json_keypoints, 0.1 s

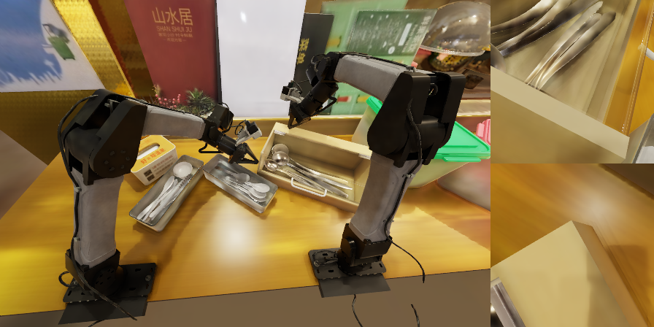R 432 -227 159, 21 33 -92, 54 -82 -17, 0. L 320 -83 92, -24 -84 -48, -95 9 31, 0. Camera -76 -3 543, 65 -7 -76, -8 -100 3
{"right": {"points": [407.0, -267.5, 269.4, 427.1, -219.1, 161.0, 437.9, -235.6, 157.5]}, "left": {"points": [348.5, 18.0, 149.4, 310.1, -82.4, 95.1, 329.1, -84.3, 88.9]}}

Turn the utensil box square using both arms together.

{"right": {"points": [367.1, -302.0, 313.9, 408.7, -254.9, 211.1, 412.9, -273.8, 206.1]}, "left": {"points": [314.4, -28.0, 159.7, 281.1, -132.1, 109.1, 300.4, -134.0, 104.3]}}
